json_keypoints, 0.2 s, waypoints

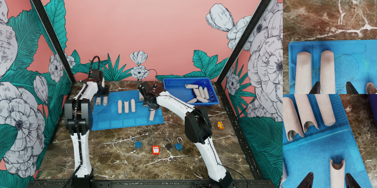R 461 -13 78, 45 -6 -89, -24 -97 -6, 45. L 552 302 72, 44 -6 -90, 8 -99 11, 37. Camera -119 64 891, 64 -1 -77, -1 -100 1
{"right": {"points": [407.1, -6.0, 185.3, 469.0, 18.4, 80.3, 453.1, -44.5, 76.5]}, "left": {"points": [499.4, 309.3, 180.1, 554.1, 273.5, 75.5, 549.6, 329.7, 69.3]}}

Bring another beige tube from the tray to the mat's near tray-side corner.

{"right": {"points": [409.1, -19.7, 233.2, 469.8, -0.3, 126.4, 455.8, -64.5, 127.0]}, "left": {"points": [484.4, 277.4, 201.8, 538.7, 238.4, 98.2, 536.0, 294.1, 91.1]}}
